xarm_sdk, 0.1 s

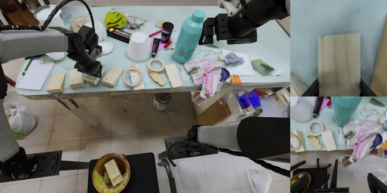R 270 -357 298, 43 -1 -90, -2 -100 0, 93. L 384 92 23, 15 -6 -99, -43 -90 -1, 55. Camera -43 -80 580, 45 -10 -89, -12 -99 6
right.set_servo_cartesian([270.4, -357.3, 297.9, -179.9, -25.5, -1.2])
right.set_gripper_position(849)
left.set_servo_cartesian([383.8, 92.0, 23.0, -179.6, -9.3, -25.5])
left.set_gripper_position(506)

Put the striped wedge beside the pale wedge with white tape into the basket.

right.set_servo_cartesian([270.4, -357.2, 298.0, -179.9, -25.5, -1.2])
right.set_gripper_position(850)
left.set_servo_cartesian([383.7, 90.8, 32.2, -179.7, -9.0, -25.9])
left.set_gripper_position(379)
